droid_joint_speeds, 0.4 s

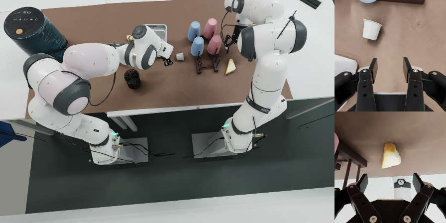R joints 22 23 -31 -109 14 83 -2, 411 -421 78, -69 16 -71, -23 -97 0, 87. L joints -23 -1 -28 -137 -24 159 53, 389 -28 113, 15 -39 -91, -98 -19 -9, 44. Camera -221 28 1098, 29 -2 -96, -8 -100 -1

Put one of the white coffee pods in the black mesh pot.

[0.00, 0.00, 0.00, 0.00, 0.00, 0.00, 0.00, 0.00, -0.02, 0.20, 0.01, 0.12, 0.21, 0.19, 0.15, 0.49]
